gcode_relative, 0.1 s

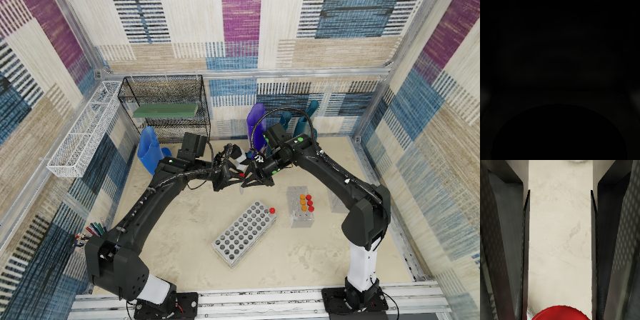R 316 41 243, -17 79 -59, 98 20 -2, 15. L 314 53 285, 16 -85 -51, -98 -20 2, 20. Camera -107 58 887, 63 -1 -78, -3 -100 -1

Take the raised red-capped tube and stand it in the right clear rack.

T1 G91 G1 X0.6 Y-0.1 Z0.1 A0.0 B0.0 C0.0 S9.4
T2 G91 G1 X0.0 Y0.0 Z0.0 A0.0 B0.0 C0.0 S34.0
